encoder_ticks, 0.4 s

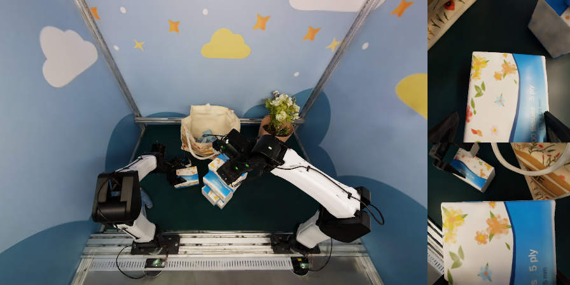R joints 56 97 110 -79 5 10, 226 -1 282, 29 27 -92, 70 -71 1, 80. L joints 3 97 57 -40 37 75, 318 222 70, 16 -59 -79, -97 -25 0, 94. Camera -53 64 798, 63 -1 -77, 0 -100 1
2685,3157,3297,1153,2101,2160,80,2086,3154,2695,1594,2469,2901,94

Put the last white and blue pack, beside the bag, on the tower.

2723,3158,3233,1262,2125,2183,69,2062,3185,2669,1637,2462,2896,94
